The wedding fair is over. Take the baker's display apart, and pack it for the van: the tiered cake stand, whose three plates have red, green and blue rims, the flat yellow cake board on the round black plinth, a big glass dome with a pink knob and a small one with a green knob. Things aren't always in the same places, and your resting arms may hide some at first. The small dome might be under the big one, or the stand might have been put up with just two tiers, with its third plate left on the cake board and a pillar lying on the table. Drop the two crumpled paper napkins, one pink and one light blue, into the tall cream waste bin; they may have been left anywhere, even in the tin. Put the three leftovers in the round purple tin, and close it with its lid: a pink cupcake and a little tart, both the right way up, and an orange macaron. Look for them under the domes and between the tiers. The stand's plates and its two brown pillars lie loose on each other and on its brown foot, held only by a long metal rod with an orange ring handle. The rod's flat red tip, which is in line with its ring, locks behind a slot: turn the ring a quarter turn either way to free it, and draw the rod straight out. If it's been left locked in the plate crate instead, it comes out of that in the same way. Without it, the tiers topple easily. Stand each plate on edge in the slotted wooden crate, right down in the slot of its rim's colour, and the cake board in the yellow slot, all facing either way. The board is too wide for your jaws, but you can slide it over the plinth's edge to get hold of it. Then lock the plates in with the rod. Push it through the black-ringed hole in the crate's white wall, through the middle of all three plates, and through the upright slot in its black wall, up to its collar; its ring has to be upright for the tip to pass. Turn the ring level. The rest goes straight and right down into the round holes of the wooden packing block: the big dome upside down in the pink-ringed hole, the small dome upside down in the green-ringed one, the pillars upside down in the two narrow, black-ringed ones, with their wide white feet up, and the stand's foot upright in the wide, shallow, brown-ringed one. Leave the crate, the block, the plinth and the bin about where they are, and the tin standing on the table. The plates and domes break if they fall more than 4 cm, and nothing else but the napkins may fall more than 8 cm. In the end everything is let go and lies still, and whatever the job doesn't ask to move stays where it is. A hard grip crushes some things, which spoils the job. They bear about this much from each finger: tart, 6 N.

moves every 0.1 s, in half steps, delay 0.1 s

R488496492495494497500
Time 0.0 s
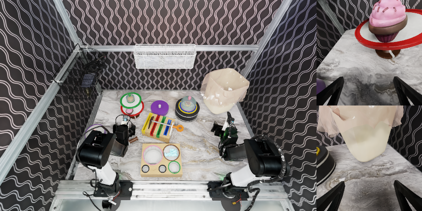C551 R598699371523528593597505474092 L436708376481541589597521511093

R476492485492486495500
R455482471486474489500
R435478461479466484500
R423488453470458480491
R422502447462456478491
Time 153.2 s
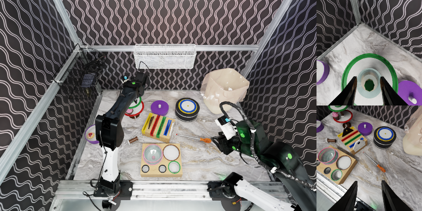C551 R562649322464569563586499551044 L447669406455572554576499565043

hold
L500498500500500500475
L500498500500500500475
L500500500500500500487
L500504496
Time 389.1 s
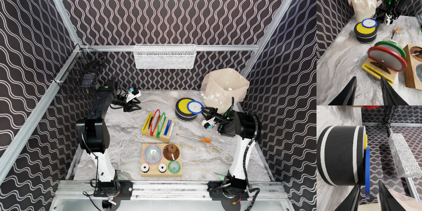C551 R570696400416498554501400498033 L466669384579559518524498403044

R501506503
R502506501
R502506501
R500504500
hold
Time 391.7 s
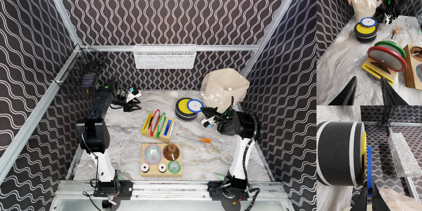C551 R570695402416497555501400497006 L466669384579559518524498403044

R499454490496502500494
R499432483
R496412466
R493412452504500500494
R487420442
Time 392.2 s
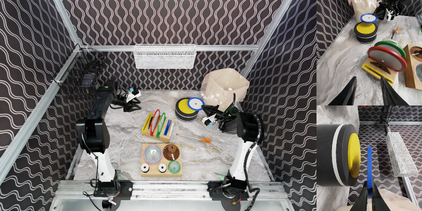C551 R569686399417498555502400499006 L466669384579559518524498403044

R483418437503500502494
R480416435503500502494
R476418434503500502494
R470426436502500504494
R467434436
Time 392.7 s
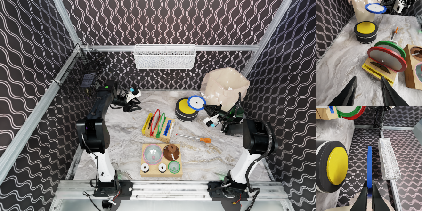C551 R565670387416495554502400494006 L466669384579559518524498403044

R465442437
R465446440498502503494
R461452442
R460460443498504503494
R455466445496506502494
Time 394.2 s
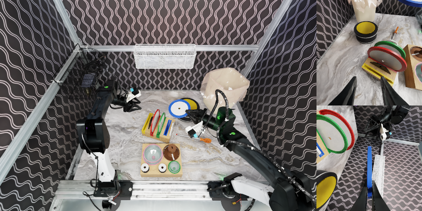C551 R532650360422519559475403499006 L466669384579559518524498403044

R497506493499520454494
R499502494501518458494
R499506497500516460494
R499508497499516461494
R499504497501514462494
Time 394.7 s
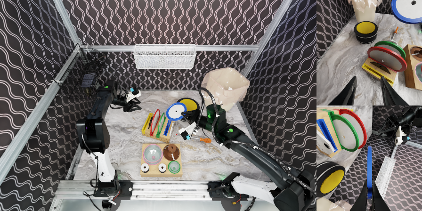C551 R528651358434540564452412505006 L466669384579559518524498403044

R499498497501514465494
R499496497503512466494
R500496500503512466494
R500496500501512465494
R500496500501512465494
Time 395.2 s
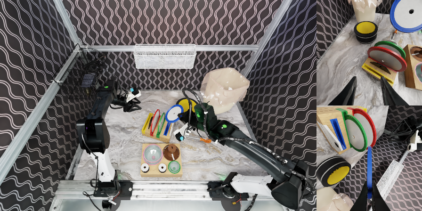C551 R523653357447554566435424510006 L466669384579559518524498403044

R501496498500512467494
R504498498500512467494
R506498499500512467494
R506500499500512467494
R506500499498512466494
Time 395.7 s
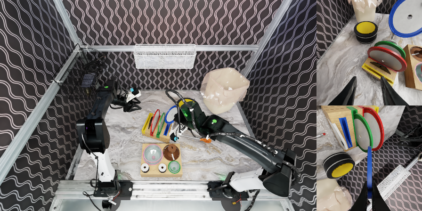C551 R519653357463564567422439515006 L466669384579559518524498403044

R506502499498512466494
R507502497498512466494
R509504497498512466494
R509506497497512465494
R510506499497512465494
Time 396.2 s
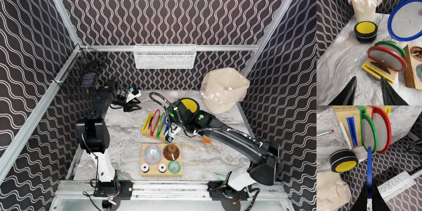C551 R514655357479571567413455520006 L466669384579559518524498403044

R510508499495512463494
R513510499496512462494
R513512499496512462494
R514514500494512461494
R515516503494510461494
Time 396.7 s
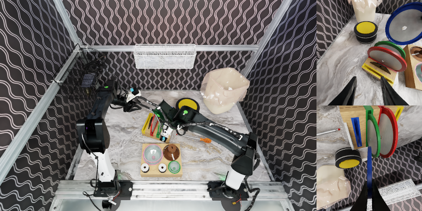C551 R509658358496576565407473526006 L466669384579559518524498403044

R522510500497508467494
R524508499497506472494
R525504497496504476494
R519502503499504480494
R518506502499502480494
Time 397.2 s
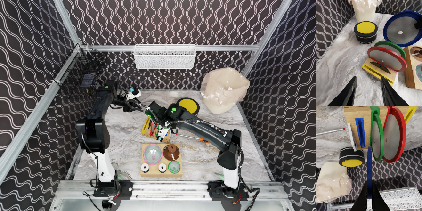C551 R507661360506577563406483530006 L466669384579559518524498403044

R518508502497502479494
R517506504497502479494
R518502502498502482494
R523500498498500484494
R527496496500500486494
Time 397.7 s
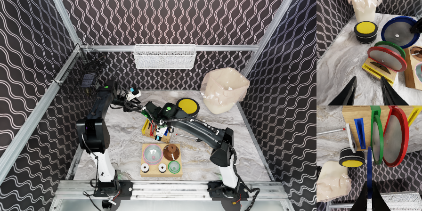C551 R506663361510578562406488531006 L466669384579559518524498403044

R525492495500500488494
R527492496500500488494
R525492495500500488494
R522494495500500488494
R517494496500500493494
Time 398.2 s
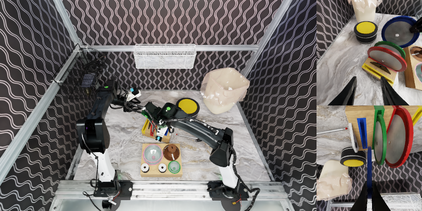C551 R507663361513578562405491531006 L466669384579559518524498403044

R511494498
R506494499
R504494500
R503494499
R503494499
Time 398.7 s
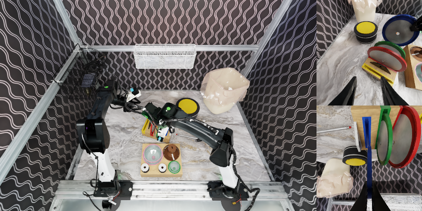C551 R508663360515577562405493531006 L466669384579559518524498403044

R503494499
R502494501
R502496501
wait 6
R496512500499500497494
R496522500499500494494
R494538501498502492494
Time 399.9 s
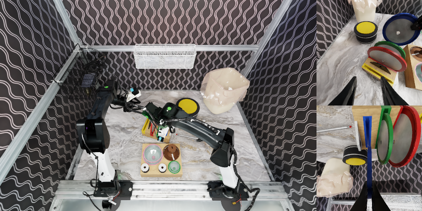C551 R509663360515577562405494531006 L466669384579559518524498403044

R493546503497502491494
R492546505498502492494
R490548505498502492494
R488550504498504492494
R488546504497504493494
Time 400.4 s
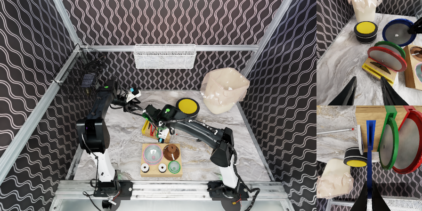C551 R509667360518578561405497531006 L466669384579559518524498403044

R488548504497502493494
R489550502497502493494
R489546502497502493494
R489542502
R489544502
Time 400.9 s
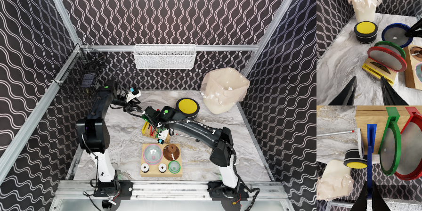C551 R509670360518578560405498531006 L466669384579559518524498403044

R491544503
R490536501
R489528502
R492528502
R492528502
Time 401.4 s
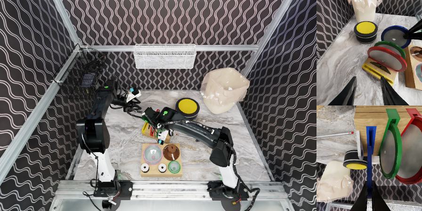C551 R509672360519578560405498531006 L466669384579559518524498403044

R492528502
R493526500
R494518498
R496506500
hold
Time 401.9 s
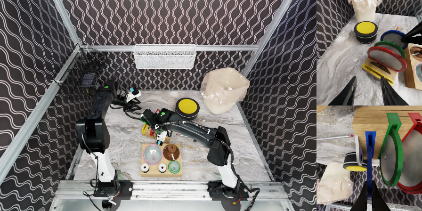C551 R508676360521578559405501532006 L466669384579559518524498403044

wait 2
R500502500
R497508501
R497512501
R498518499
R499524497
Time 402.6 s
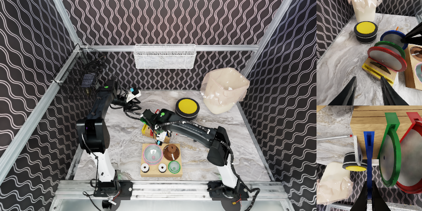C551 R507676361520578560405500532006 L466669384579559518524498403044

R499524497
R498518499
R500510500
R500506500
R501504498
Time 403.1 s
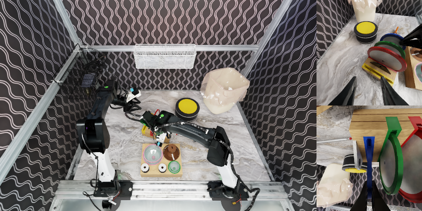C551 R507679361521578560405500532006 L466669384579559518524498403044

R501504498
R501504498
R501504498
hold
hold
hold
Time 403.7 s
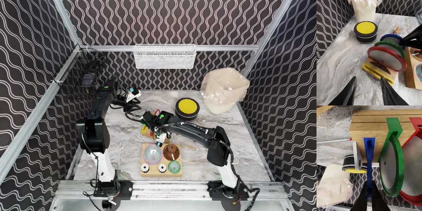C551 R507679361521578559405501532006 L466669384579559518524498403044

hold
R500506500
R500512500
R500516500
R500518500
R500518500
R500518500
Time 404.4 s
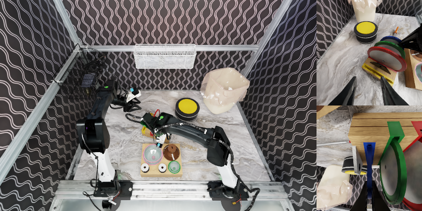C551 R507683361521578559405501532006 L466669384579559518524498403044

R500510500
R500506500
R502504501
R502504501
R502504501498500503514
R502504501498500503514
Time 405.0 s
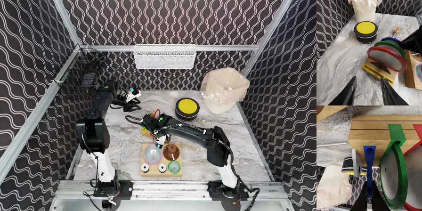C551 R507684360521577560405501532007 L466669384579559518524498403044

R500504500498500503512
R498494499
R498492499
R498492499
R498480492
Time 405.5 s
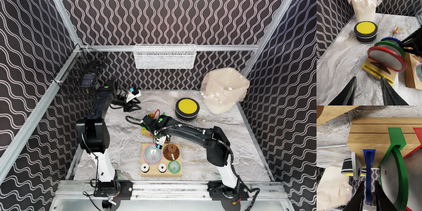C551 R507686360521577560405501532019 L466669384579559518524498403044

R495466485
R492448476
R492430469
R497430460502502504500
R508438458504504505500
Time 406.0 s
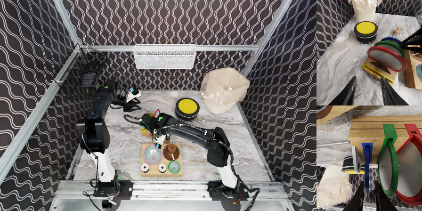C551 R505678357519578560405498532019 L466669384579559518524498403044

R521444464505510508500
R527442472507516514500
R529448485508522522500
R529456492508528524500
R531470501506532528500
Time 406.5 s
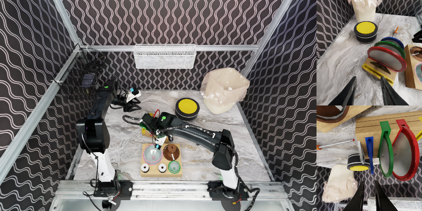C551 R508669353516577561409488540019 L466669384579559518524498403044

R532484509502536530500
R537494517502540534500
R536496526501542539500
R530500527502542542495
R523498531502542544495
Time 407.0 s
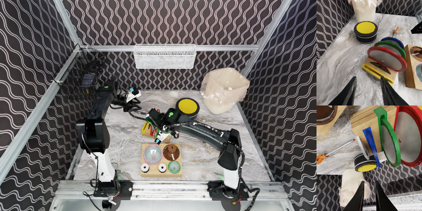C551 R515669356516580558424473559018 L466669384579559518524498403044

R520502532502542544495
R519504534502542544500
R519506536502542544500
R517506537502542544500
R517506540504542545500
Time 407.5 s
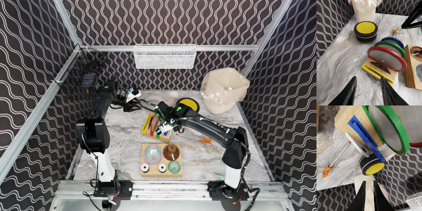C551 R522671362513583554450459576014 L466669384579559518524498403044

R517506540504542545500
R517506540503542547500
R516504541505544548500
R517502544505544548495
R517502544505544548495
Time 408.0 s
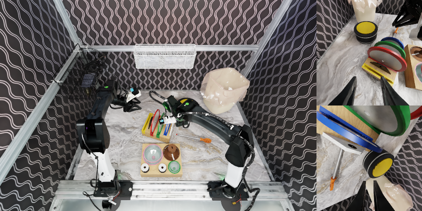C551 R529675369508586551483451586011 L466669384579559518524498403044

R516502546505542548500
R518504545506542547500
R517502547506542547500
R517500547506542547500
R518498550506544547500
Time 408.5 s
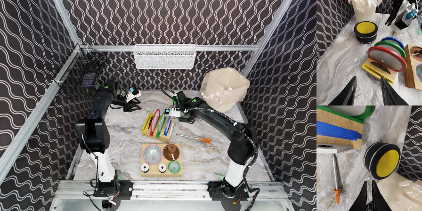C551 R536679376503587548517452586008 L466669384579559518524498403044

R521500549506544547500
R522502550506544547500
R522504550506542547500
R522502550506542547500
R523502553506542547500
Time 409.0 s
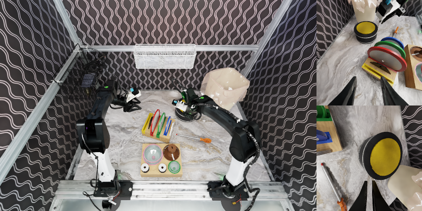C551 R544683384497588548551460576008 L466669384579559518524498403044

R526502552506544547500
R527506553504544545500
R530510553502544544491
R532514554501542543491
R535520553499542542500
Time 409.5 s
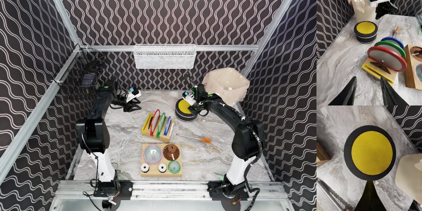C551 R553683391491586550578474557000 L466669384579559518524498403044

R538528555497542541500
R536526552497540538500
R532520547497534534500
R523510541499528528500
R509500537503518521500
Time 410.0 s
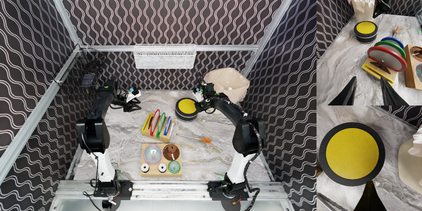C551 R563688396488587548593492537000 L466669384579559518524498403044

R505494537504514517500
R505492537504510512500
R504492534503508509500
R504502527502506508500
R500510519501504506500
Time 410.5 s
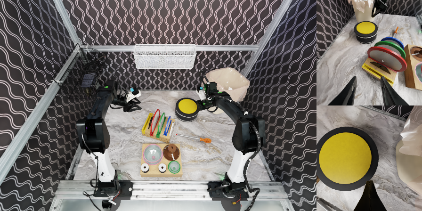C551 R565688399488587549595497530000 L466669384579559518524498403044

R496516517501502506500
R496520517
R496524517
R496524517
R496522517
R497518519
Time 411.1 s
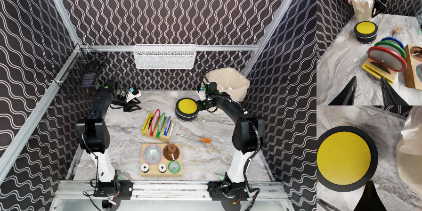C551 R565689399487587548595497530000 L466669384579559518524498403044

R498516518
R496516517
R496514517
R496514514
R499508509
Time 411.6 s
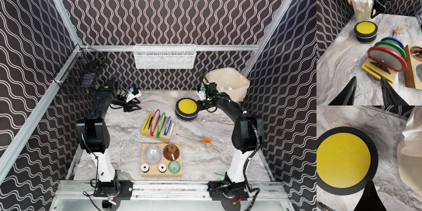C551 R565691400486586549595498530000 L466669384579559518524498403044

R500502504
hold
hold
hold
hold
